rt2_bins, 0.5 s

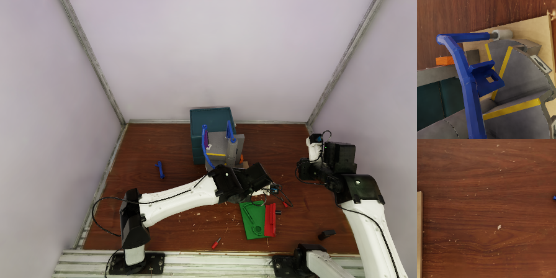R 281 -304 273, 71 1 -71, 1 -100 0, 27. L 236 -89 227, 59 -27 -76, -78 4 -62, 9. Camera -110 35 874, 64 1 -77, 2 -100 0

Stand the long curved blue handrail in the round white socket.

0 128 128 128 128 128 128 186 128 128 113 129 129 127 255
